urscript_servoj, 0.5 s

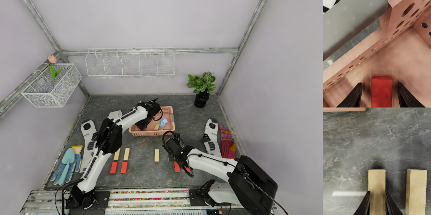R joints 46 79 34 -27 19 43, 220 -154 24, 44 0 -90, -1 -100 0, 24. L joints -37 144 125 -72 -26 -90, 431 78 20, 24 37 -89, 81 -59 -3, 54. Camera -50 -63 790, 64 -1 -77, -2 -100 0
servoj([0.8069, 1.3773, 0.6021, -0.4687, 0.3260, 0.7564]) # right
rq_move(191) # right
servoj([-0.6394, 2.5075, 2.1756, -1.2533, -0.4623, -1.5793]) # left
rq_move(108) # left

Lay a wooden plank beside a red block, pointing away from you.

servoj([0.8023, 1.3791, 0.6008, -0.4720, 0.3056, 0.7482]) # right
rq_move(255) # right
servoj([-0.6266, 2.5105, 2.1762, -1.2357, -0.4516, -1.5601]) # left
